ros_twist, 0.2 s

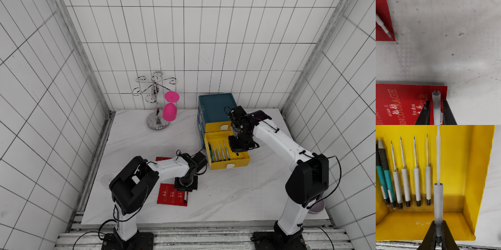R 340 -162 170, 13 1 -99, 11 -99 0, 9. L 220 71 20, 0 0 -100, -8 -100 0, 14. Camera -125 73 906, 64 -1 -77, -1 -100 1

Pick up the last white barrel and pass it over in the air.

right_twist: {linear: {x: 0.024, y: -0.001, z: -0.121}, angular: {x: 0.04, y: -0.12, z: -0.01}}
right_gripper: {position: 0.000}
left_twist: {linear: {x: -0.005, y: 0.006, z: -0.019}, angular: {x: 0.03, y: 0.05, z: 0.00}}
left_gripper: {position: 0.015}
